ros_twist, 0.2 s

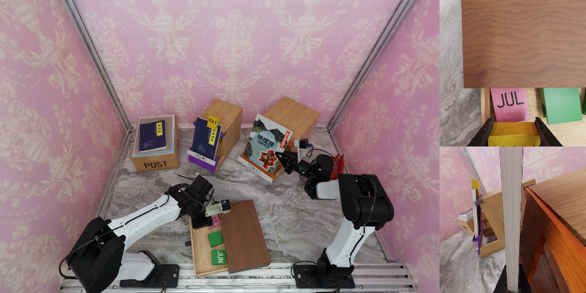R 433 -189 164, 66 75 -3, 71 -63 -32, 6. L 184 102 71, 9 -37 -93, -98 -18 -2, 46. Camera -122 61 885, 63 0 -77, 0 -100 0

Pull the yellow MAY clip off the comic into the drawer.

right_twist: {linear: {x: 0.000, y: 0.000, z: -0.003}, angular: {x: 0.00, y: -0.03, z: 0.00}}
right_gripper: {position: 0.000}
left_twist: {linear: {x: 0.001, y: 0.002, z: -0.021}, angular: {x: -0.03, y: -0.02, z: -0.02}}
left_gripper: {position: 0.000}
